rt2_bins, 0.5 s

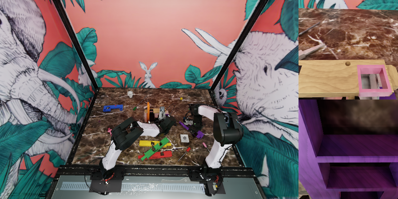R 264 -308 22, -22 -22 -95, 70 -72 0, 77. L 381 -37 83, 91 4 -40, 5 -100 0, 8. Camera -129 56 874, 64 -1 -77, 1 -100 1

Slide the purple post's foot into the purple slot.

0 128 128 128 128 128 128 52 128 128 128 128 128 128 242
